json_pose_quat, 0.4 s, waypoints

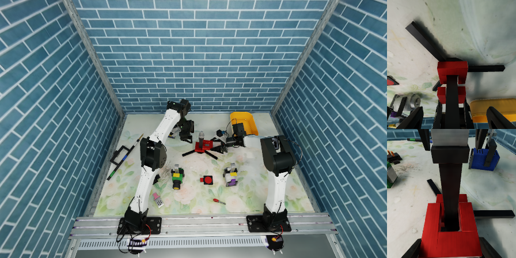R 414 -70 63, 9 91 -40, 99 -10 0, 62. L 434 57 124, -4 -39 -92, 99 -12 1, 75. Camera -127 61 877, 64 -2 -77, -2 -100 1
{"right": {"position": [0.414, -0.070, 0.063], "rotation": [0.369, -0.620, -0.560, -0.408], "gripper": 0.062}, "left": {"position": [0.434, 0.057, 0.124], "rotation": [0.136, 0.734, 0.649, -0.146], "gripper": 0.075}}

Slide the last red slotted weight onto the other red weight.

{"right": {"position": [0.415, -0.072, 0.055], "rotation": [0.364, -0.628, -0.558, -0.403], "gripper": 0.021}, "left": {"rotation": [0.136, 0.734, 0.649, -0.147]}}
